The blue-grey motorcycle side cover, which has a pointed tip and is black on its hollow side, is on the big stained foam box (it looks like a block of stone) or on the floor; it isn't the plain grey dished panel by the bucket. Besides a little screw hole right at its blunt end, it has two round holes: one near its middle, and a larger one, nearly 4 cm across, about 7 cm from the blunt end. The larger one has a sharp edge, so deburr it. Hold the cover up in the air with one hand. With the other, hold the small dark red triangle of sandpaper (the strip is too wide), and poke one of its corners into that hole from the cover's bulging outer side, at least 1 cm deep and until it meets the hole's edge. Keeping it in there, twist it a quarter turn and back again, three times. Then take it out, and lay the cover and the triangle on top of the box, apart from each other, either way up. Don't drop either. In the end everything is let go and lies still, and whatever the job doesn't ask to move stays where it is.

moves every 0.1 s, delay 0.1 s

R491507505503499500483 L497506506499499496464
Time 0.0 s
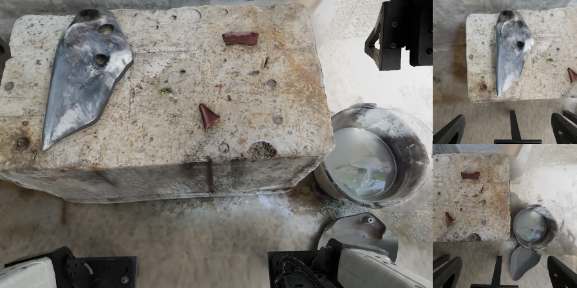C570 R561576314497587549600500505094 L424577311498587549600501503094

R483513510505498499483 L495513512499499491464
R469523515510497499491 L490524522498498484481
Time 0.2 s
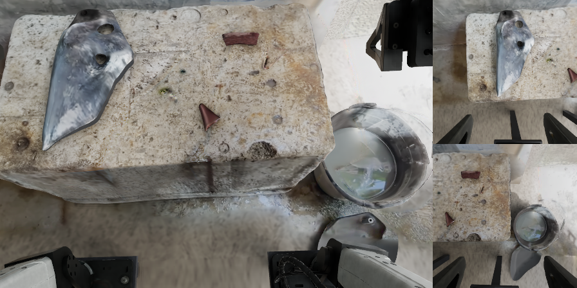C570 R559579314496588548600501507082 L423577311498588548600500504068

R462522520517498499500 L488532529499498478500
R458523522523500500500 L487537535501499474500
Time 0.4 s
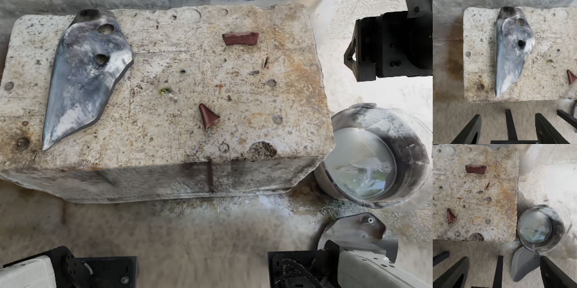C570 R553586315494588547599501512078 L421582314503589545599493508058

R459521526526502501500 L488537538504500471500
R460521527528503503500 L490537539507501470500
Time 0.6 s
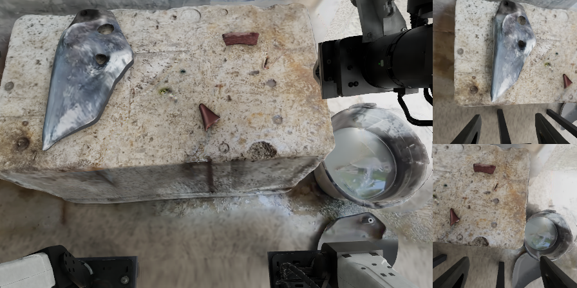C570 R545594316492585552599499517078 L417589318512590543597481512058

R461520527528504504500 L491537540509501470500
R461519524529504505500 L493538539510501469500
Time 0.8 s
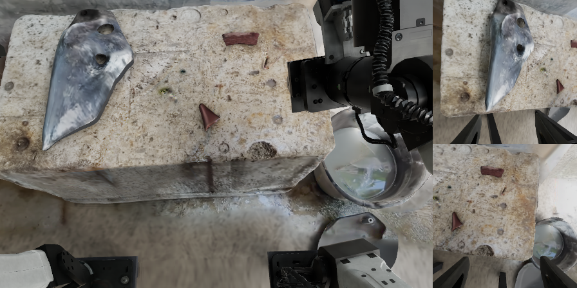C570 R538602317491581558598497519078 L414597323524587543593467514058

R461517522529504507500 L494538540510500469500
R462515517529504508500 L494537539511499469500
